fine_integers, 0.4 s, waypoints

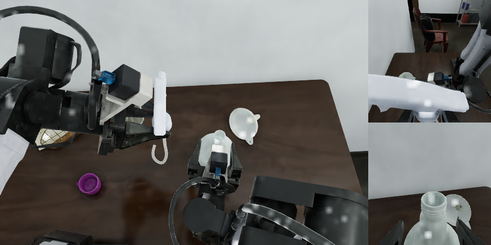R 233 -59 113, 99 -13 -5, -13 -99 -1, 65. L 195 43 311, 2 -93 -35, -100 -3 1, 29. Camera 3 1 720, 43 2 -90, 1 -100 -1
23282,-5914,11295,22091,-1499,21073,6550,19534,4287,31067,15002,-14457,10238,2937

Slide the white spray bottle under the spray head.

23244,-6139,11078,21919,-1281,20849,4576,19528,4273,31052,15018,-14436,10231,1902
